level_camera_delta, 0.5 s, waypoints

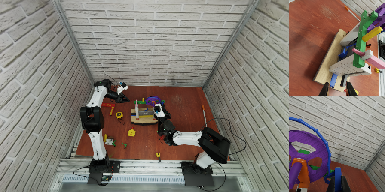R 136 666 441, 10 -9 99, 88 -45 -13, 9. L -117 710 521, 84 53 4, 33 -46 -82, 25. Camera 915, 1 79 62, 100 -2 0

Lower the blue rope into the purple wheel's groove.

R502514502498501497491 L499499500500500500500
